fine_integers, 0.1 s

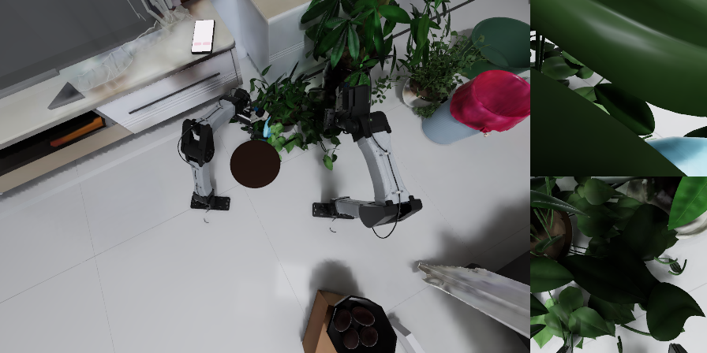R 349 -230 273, 63 7 -77, 11 -99 0, 57. L 347 26 155, -27 -91 -33, -96 28 1, 91. Camera -76 -12 882, 26 6 -97, 7 -100 -4
34856,-22966,27326,-29212,-1556,-10483,5732,34679,2554,15455,12093,-15959,8462,9119

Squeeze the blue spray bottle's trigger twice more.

34863,-22972,27339,-29212,-1556,-10489,5753,34561,3009,13923,11987,-15823,8413,9220
